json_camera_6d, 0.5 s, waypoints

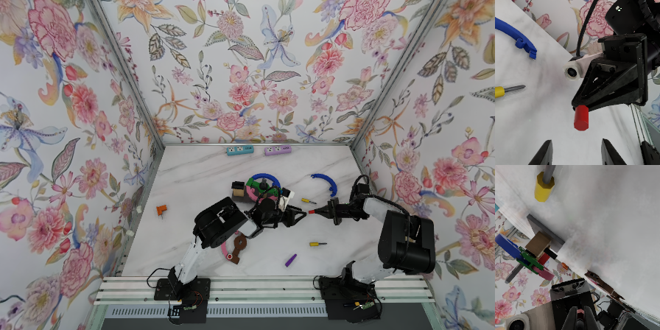R 299 199 888, -78 15 60, 14 99 -6, 5. L 229 203 878, 97 -7 23, 24 17 -95, 36. Camera 892, 0 -63 -77
{"right": {"position": [0.299, 0.199, 0.888], "rotation": [0.606, -0.036, 0.794, 0.140, 0.988, -0.062], "gripper": 0.005}, "left": {"position": [0.229, 0.203, 0.878], "rotation": [-0.027, -0.983, -0.182, 0.243, 0.170, -0.955], "gripper": 0.036}}

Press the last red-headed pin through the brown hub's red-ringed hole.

{"right": {"position": [0.295, 0.197, 0.876], "rotation": [0.574, -0.016, 0.819, 0.105, 0.993, -0.054], "gripper": 0.000}, "left": {"position": [0.235, 0.198, 0.867], "rotation": [-0.052, -0.979, -0.199, 0.222, 0.183, -0.958], "gripper": 0.036}}
